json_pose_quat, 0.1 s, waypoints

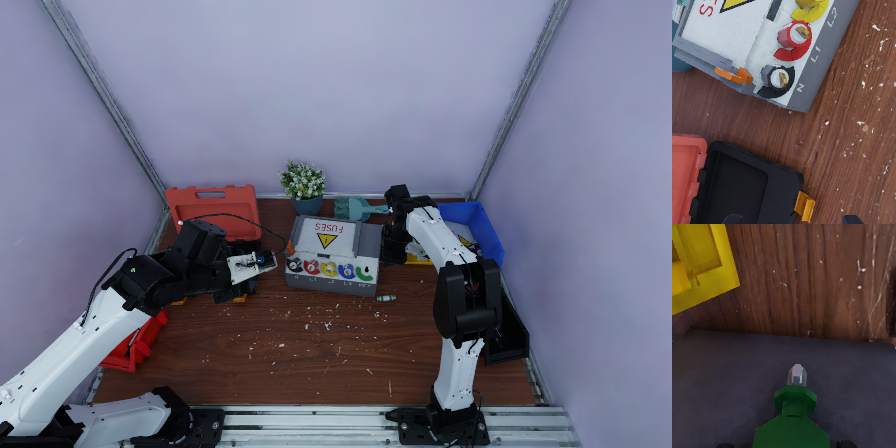R 397 -204 119, 15 14 -98, -98 15 -13, 45. L 251 129 269, 52 -37 -77, -85 -29 -43, 43. Camera -117 -69 877, 64 1 -77, 0 -100 -1
{"right": {"position": [0.397, -0.204, 0.119], "rotation": [0.104, -0.652, 0.751, 0.005], "gripper": 0.045}, "left": {"position": [0.251, 0.129, 0.269], "rotation": [0.022, -0.730, 0.594, -0.337], "gripper": 0.043}}

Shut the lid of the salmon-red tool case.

{"right": {"position": [0.384, -0.211, 0.167], "rotation": [0.103, -0.653, 0.750, -0.002], "gripper": 0.046}, "left": {"position": [0.325, 0.143, 0.288], "rotation": [0.069, -0.712, 0.607, -0.345]}}
